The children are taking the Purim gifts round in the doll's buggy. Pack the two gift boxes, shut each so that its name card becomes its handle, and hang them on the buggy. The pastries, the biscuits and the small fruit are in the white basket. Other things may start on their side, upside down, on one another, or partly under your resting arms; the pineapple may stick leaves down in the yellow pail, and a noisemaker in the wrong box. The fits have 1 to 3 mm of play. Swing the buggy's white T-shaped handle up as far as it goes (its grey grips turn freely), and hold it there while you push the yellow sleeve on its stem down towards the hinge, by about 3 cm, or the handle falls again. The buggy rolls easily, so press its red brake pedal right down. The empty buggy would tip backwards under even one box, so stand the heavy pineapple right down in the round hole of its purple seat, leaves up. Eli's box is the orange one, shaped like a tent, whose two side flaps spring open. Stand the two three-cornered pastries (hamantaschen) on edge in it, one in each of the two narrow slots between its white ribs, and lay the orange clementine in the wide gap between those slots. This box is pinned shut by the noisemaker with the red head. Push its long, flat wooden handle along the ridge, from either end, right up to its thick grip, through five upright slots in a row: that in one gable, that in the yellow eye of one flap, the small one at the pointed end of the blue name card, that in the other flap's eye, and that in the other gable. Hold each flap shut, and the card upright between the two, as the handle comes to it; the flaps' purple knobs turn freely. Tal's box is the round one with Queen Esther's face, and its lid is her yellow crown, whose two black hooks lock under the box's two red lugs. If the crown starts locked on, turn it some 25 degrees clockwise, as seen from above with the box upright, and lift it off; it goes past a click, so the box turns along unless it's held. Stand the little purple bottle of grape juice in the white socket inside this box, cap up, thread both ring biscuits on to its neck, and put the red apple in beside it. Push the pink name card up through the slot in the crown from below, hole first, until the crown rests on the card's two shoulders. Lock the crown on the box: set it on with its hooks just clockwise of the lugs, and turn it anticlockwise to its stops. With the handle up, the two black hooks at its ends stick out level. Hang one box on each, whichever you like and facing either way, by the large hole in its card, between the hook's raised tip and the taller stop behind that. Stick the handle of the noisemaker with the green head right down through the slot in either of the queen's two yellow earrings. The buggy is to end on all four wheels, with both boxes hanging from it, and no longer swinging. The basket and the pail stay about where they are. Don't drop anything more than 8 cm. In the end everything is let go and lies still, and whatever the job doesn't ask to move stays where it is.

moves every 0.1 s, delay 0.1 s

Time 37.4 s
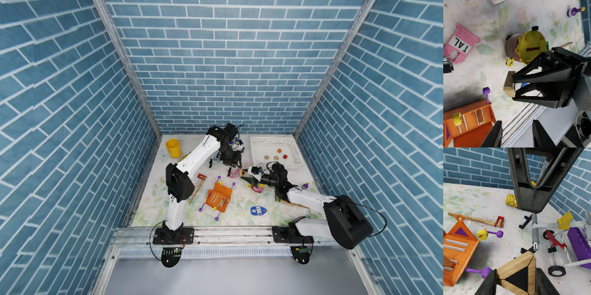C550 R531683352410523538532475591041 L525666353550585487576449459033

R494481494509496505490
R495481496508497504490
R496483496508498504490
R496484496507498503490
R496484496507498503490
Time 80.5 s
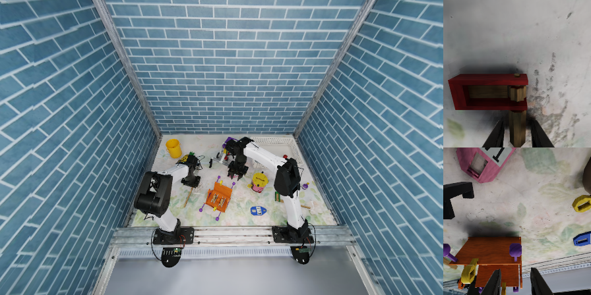C550 R523697350487596474591501458033 L460721352502599513597501476030

L503496498488501503500
L503495500483501504500
L502495497479501505500
L501495491476500506500
L500495486473500506500
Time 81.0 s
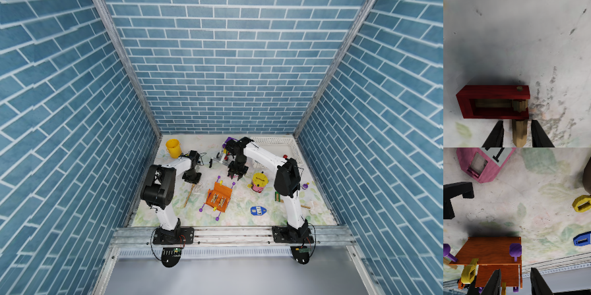C550 R523697350487596474591501458033 L460719356499600501597501476030

L500494484472500507500
L500493483472500507500
L500492481473500507500
L500492480476500506500
L500493481478500505500
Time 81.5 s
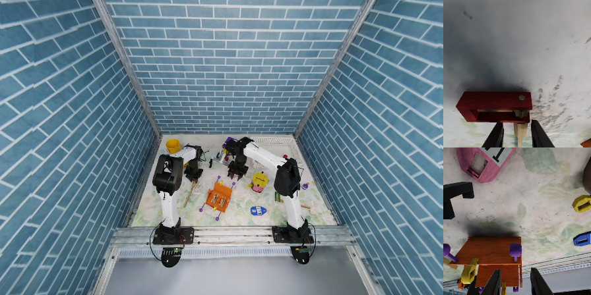C550 R523697350487596474591501458033 L460718357493597476597501476030

L500494482484501504500
L501495484488501503500
L501495485491501502500
L502496488492500501500
L502497490493500501500
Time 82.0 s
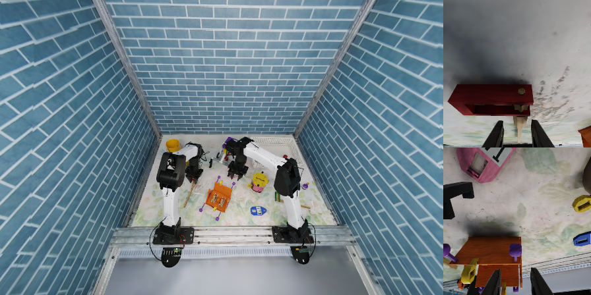C550 R523697350487596474591501458033 L460717355490593465597501476030

L502497491494500501500
L503498493495500501500
L502499494496500500500
L501500497
hold
